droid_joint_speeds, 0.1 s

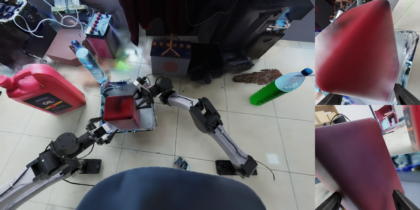R joints 44 160 121 63 -83 48, 308 126 141, -59 80 6, 71 56 -43, 80. L joints -48 25 17 -13 -5 24, 189 223 172, 69 -62 -38, -72 -55 -41, 79. Camera 53 -2 749, 37 1 -93, 1 -100 -1

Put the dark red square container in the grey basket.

[-0.10, -0.34, -0.46, -0.26, -0.01, -0.40, 0.20, 0.42, -0.44, 0.07, -0.68, 0.46, 0.14, 0.12]
